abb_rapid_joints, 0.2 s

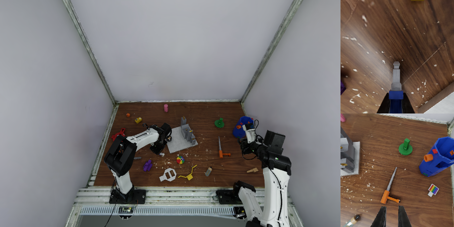R joints -22 44 54 -55 -22 -21, 230 -324 240, 73 12 -67, 17 -99 0, 18. L joints -33 103 67 -54 -4 -88, 265 144 41, 3 6 -100, 81 -59 -1, 16. Camera -130 49 910, 64 2 -77, 0 -100 -2
T_ROB_R: MoveAbsJ [-21.7,43.6,53.8,-55.4,-22.5,-21.4], vmax, fine, tool0;
T_ROB_R: g_MoveTo 17.6;
T_ROB_L: MoveAbsJ [-33.5,102.9,66.8,-54.4,-4.1,-88.3], vmax, fine, tool0;
T_ROB_L: g_MoveTo 15.6;

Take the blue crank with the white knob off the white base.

T_ROB_R: g_MoveTo 16.4;
T_ROB_L: MoveAbsJ [-33.4,103.1,66.5,-53.6,-4.2,-88.4], vmax, fine, tool0;
T_ROB_L: g_MoveTo 1.8;
